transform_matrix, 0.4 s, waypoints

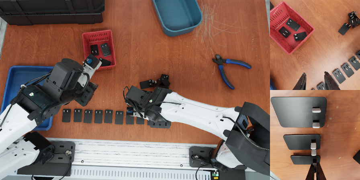R 146 -103 31, 10 -20 -98, 99 -1 10, 5. L 221 144 131, 46 -33 -82, -58 -82 0, 30. Camera 8 4 855, 26 -1 -96, 4 -100 2
right matrix: 0.030 0.995 0.096 0.146 0.981 -0.011 -0.196 -0.103 -0.194 0.100 -0.976 0.031; gripper: 0.005
left matrix: 0.671 -0.578 0.464 0.221 -0.474 -0.816 -0.332 0.144 0.570 0.003 -0.821 0.131; gripper: 0.030

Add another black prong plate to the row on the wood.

right matrix: 0.029 0.995 0.098 0.146 0.980 -0.009 -0.198 -0.104 -0.196 0.101 -0.975 0.031; gripper: 0.019
